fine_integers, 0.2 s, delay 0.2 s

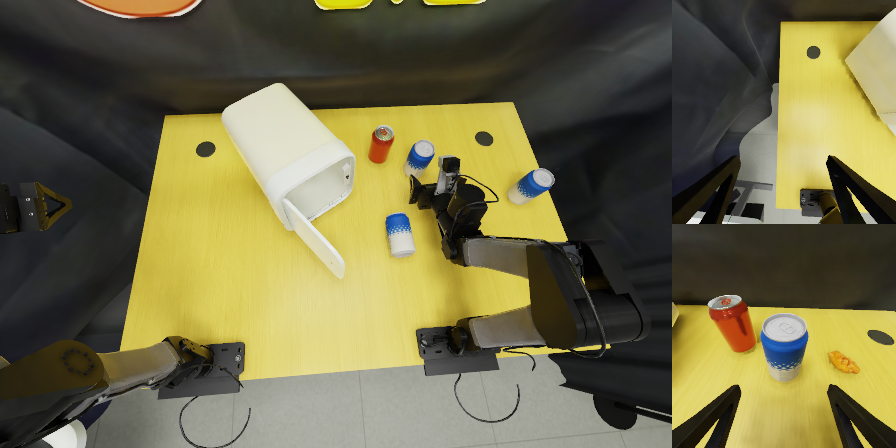R 416 -288 89, 94 5 -34, 5 -100 0, 90. L 272 474 311, 48 2 -87, 2 -100 -2, 92. Camera 58 7 717, 35 -5 -94, -7 -100 3
41600,-28831,8858,-25439,-703,-17947,8953,27183,47397,31075,-30227,-165,-7800,9200

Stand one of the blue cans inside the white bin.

45682,-28442,5967,-24746,-755,-18792,9008,27176,47380,31090,-30230,-157,-7808,9200
